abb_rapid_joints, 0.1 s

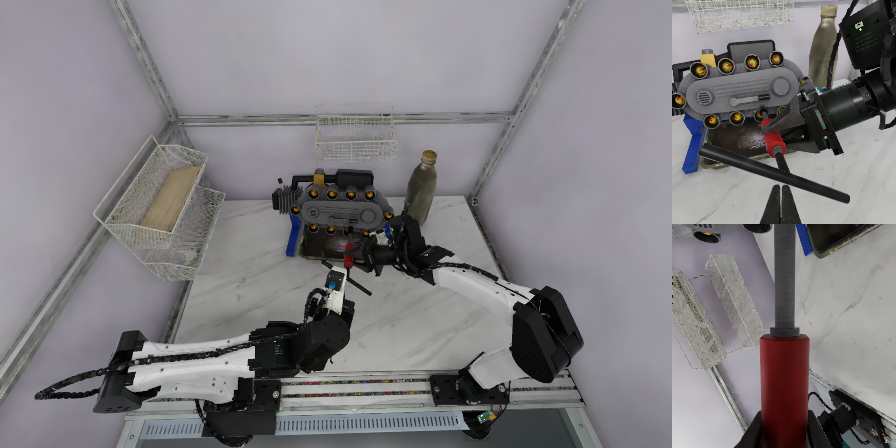R joints 32 87 60 -6 -38 85, 307 12 219, 24 87 -43, -39 -32 -86, 24. L joints -82 61 49 -13 -60 -20, 182 39 297, 92 -33 -22, -34 -94 -2, 0. Camera -118 58 881, 64 -1 -77, -2 -100 0
T_ROB_R: MoveAbsJ [32.3,87.3,59.6,-5.6,-37.5,85.2], vmax, fine, tool0;
T_ROB_R: g_MoveTo 24.1;
T_ROB_L: MoveAbsJ [-81.7,61.2,48.8,-12.7,-59.9,-20.2], vmax, fine, tool0;
T_ROB_L: g_MoveTo 0.0;

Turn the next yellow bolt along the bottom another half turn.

T_ROB_R: MoveAbsJ [32.6,87.6,58.7,-5.7,-38.1,85.6], vmax, fine, tool0;
T_ROB_R: g_MoveTo 0.0;
T_ROB_L: MoveAbsJ [-81.8,61.2,48.9,-13.0,-60.0,-20.3], vmax, fine, tool0;
